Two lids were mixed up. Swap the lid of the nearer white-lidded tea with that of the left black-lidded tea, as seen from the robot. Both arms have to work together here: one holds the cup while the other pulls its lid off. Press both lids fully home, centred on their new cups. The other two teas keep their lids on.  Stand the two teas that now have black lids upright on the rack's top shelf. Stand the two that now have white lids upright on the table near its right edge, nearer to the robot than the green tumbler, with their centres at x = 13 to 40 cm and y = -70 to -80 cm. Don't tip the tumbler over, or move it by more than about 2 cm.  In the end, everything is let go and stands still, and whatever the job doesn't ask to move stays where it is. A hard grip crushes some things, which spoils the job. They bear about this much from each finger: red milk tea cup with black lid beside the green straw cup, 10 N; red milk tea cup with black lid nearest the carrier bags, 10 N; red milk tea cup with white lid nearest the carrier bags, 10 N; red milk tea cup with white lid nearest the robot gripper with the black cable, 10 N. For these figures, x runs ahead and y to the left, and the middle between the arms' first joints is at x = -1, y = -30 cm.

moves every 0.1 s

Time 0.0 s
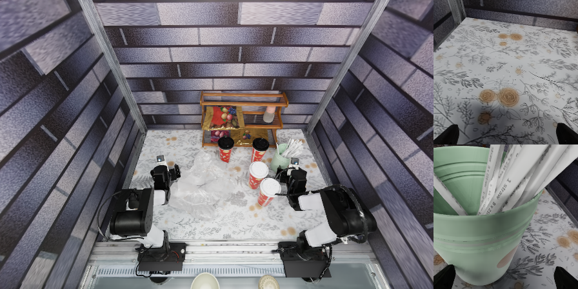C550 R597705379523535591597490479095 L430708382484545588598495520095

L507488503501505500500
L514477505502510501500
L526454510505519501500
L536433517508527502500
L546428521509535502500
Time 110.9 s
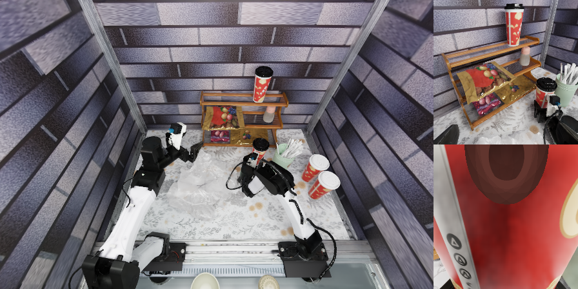C550 R560713404553499585585500447068 L475635371561513578579499438094

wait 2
R498487497
R497475494
R494456498499499500500
R494437503500498501500
R490418514501495502500
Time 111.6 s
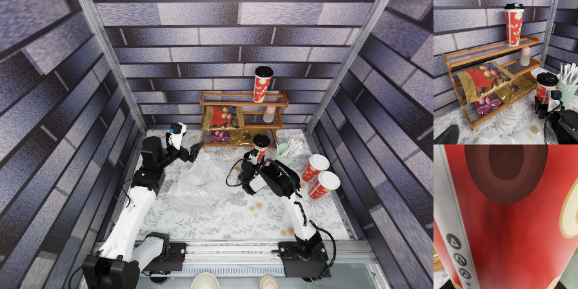C550 R559702404553500585585500447068 L475635371561513578579499438094

R489414522500492501500
R490415529498490500500
R493416533497488499500
R501417531495487499500
R505417529495486498500
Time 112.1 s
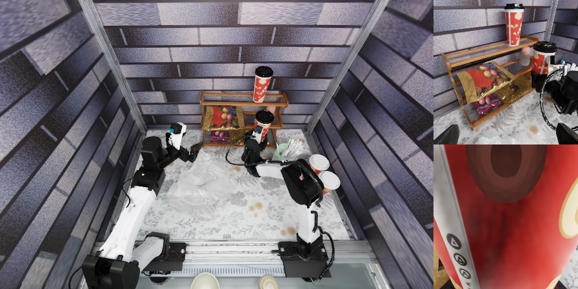C550 R558669416545499590590502455068 L475635371561513578579499438094

R512418527495484498500
R516419526496482499500
R524424527496479498500
R529427528497477498500
R532434534498475498500
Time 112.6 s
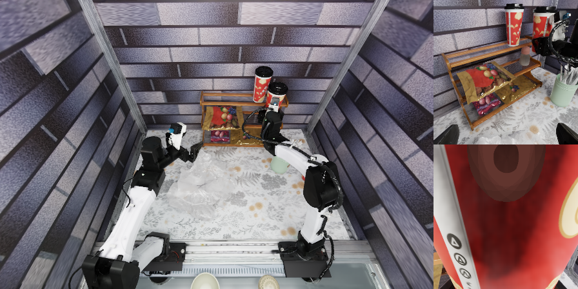C550 R571640430529500596596501471068 L475635371561513578579499438094

R531440539499473498500
R524455544499473499500
R515479550497473498500
R502511549494477497500
R495527544492481498500
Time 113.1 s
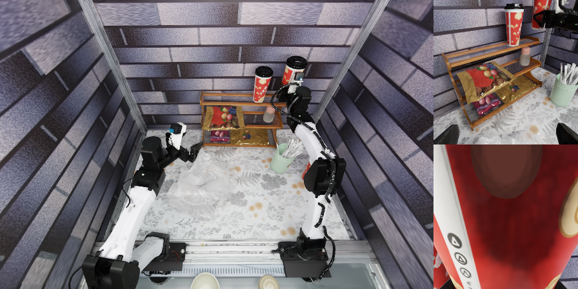C550 R588623450507495600600501493068 L475635371561513578579499438094

R489531535494486499500
R488524528497489499500
R489513518500493500500
R492505513502495500500
R494495506503497500500
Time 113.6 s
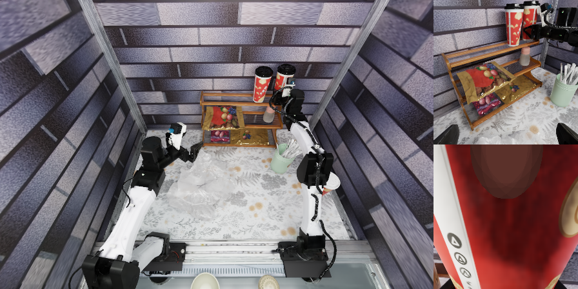C550 R585638461497502600600500503068 L475635371561513578579499438094

R496489501503498500500
R497485498503499500500
R497485497503499500500
R497486497503499500500
R497488497
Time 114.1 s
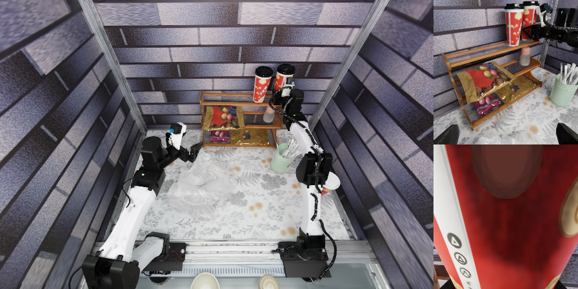C550 R585637462496501600600500504068 L475635371561513578579499438094

R497488497
R498489498
R499491498
R499495498
hold
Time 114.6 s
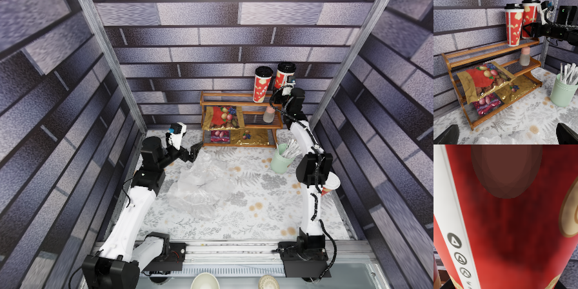C550 R584635461496499600600500504068 L475635371561513578579499438094

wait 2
R500505500
R500509500
R500513501
R500511500
R500504499
R500503498
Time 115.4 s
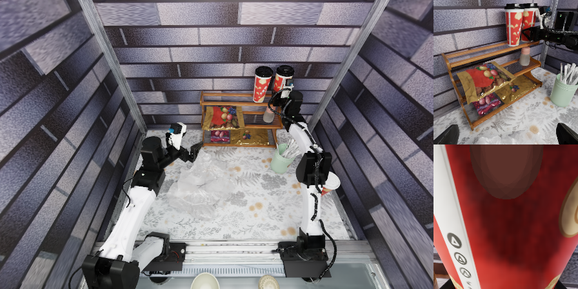C550 R584640462496500600600500504068 L475635371561513578579499438094

R501503498
R501503497
R501503498
R500503498
R500503498
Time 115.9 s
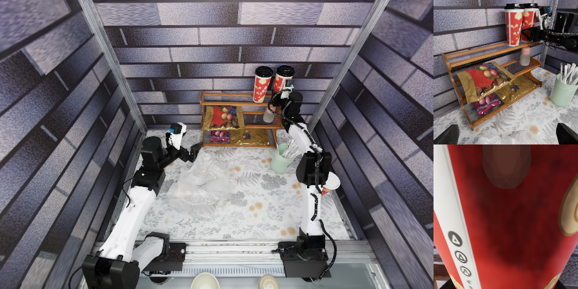C550 R584640462496498600600500504068 L475635371561513578579499438094

R500503498
R500503498
R500503498
R500503499
R500503499
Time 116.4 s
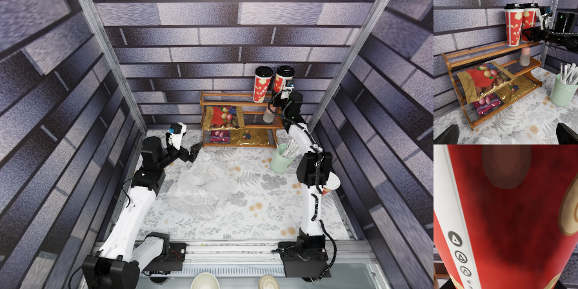C550 R584640462496498600600500504068 L475635371561513578579499438094

R500503500
R500503500
R500503500
R500503500
R500503500
R500503500
R500503501
R500503501499500500518
R500502501499500500518
R500499501501500500511
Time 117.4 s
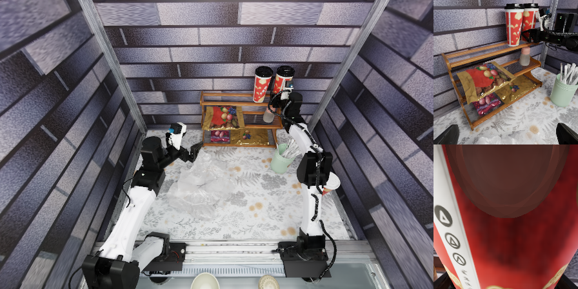C550 R584642461496502600600500504085 L475635371561513578579499438094

R500494500
R500493500504500500500
R500493500504500500500
R501486488504500500500
R501480475503500500500
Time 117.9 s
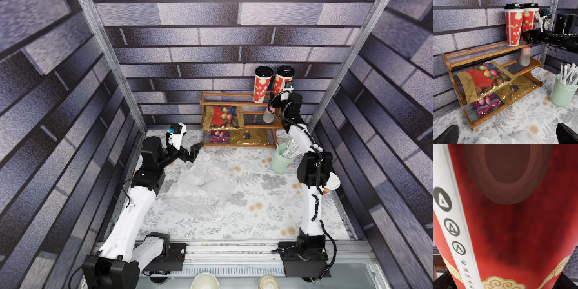C550 R584643460496502600600499504086 L475635371561513578579499438094

R502471453
R503459437502500501500
R504454426502500501500
R504453422502500501500
R503466431499500501500
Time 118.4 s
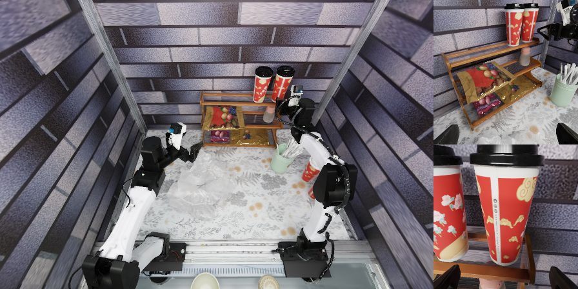C550 R586632434496504600600499504086 L475635371561513578579499438094

R503483442496500500500
R502499460493500500500
R502512472491500500500
R501515487492500500500
R500514494494500500500
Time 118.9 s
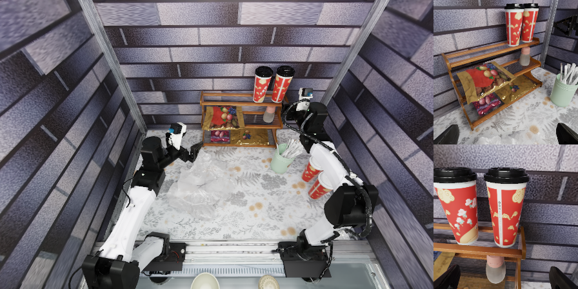C550 R586627420496507600600499504086 L475635371561513578579499438094

R500510498496500500500
R500507498497500501500
R500505498
R500504498
R500503498
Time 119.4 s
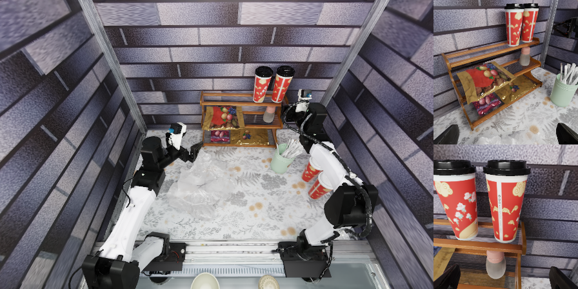C550 R586629419496509599600499504086 L475635371561513578579499438094

hold
hold
R500498499
hold
hold
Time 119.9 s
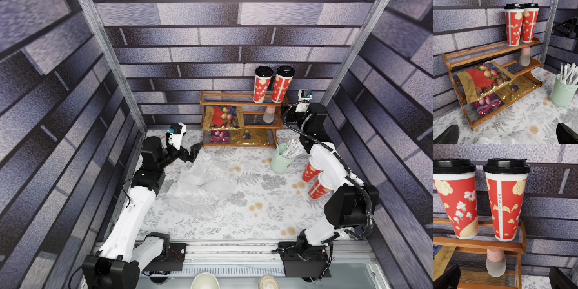C550 R586629419496510599600500504086 L475635371561513578579499438094

hold
hold
hold
hold
hold
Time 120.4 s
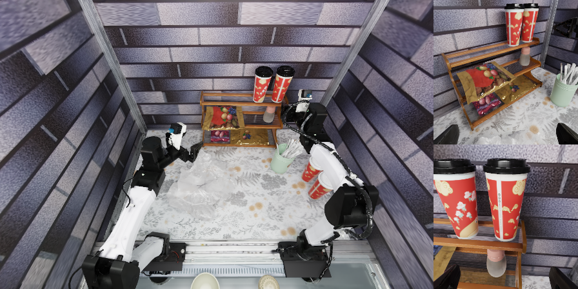C550 R586629419496510599600500504086 L475635371561513578579499438094

hold
hold
hold
hold
hold
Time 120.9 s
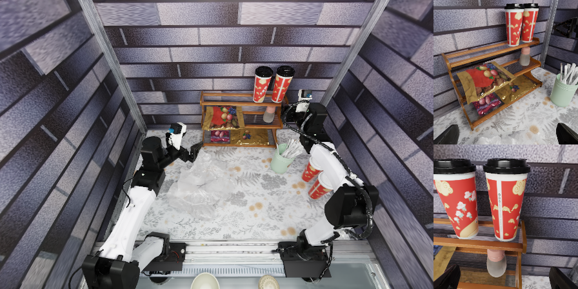C550 R586629419496510599600500504086 L475635371561513578579499438094

hold
hold
hold
hold
hold
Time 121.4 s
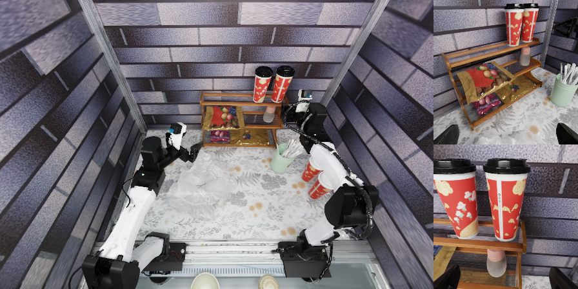C550 R586629419496510599600500504086 L475635371561513578579499438094

done
